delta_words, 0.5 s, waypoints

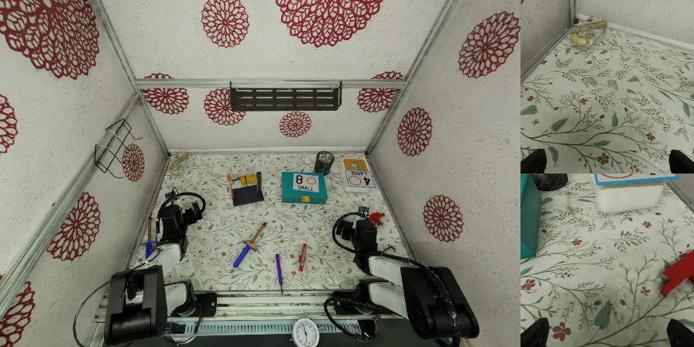R 389 829 414, 21 53 82, 97 0 -25, 93. L -310 768 456, -17 44 88, 96 -14 25, 93. Camera 885, 0 77 64, 100 0 0

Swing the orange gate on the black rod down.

R left 42 up 25 away 3 tipnear 6 ccw 2 tipleft 1 close 47 L right 41 up 19 away 14 close 14
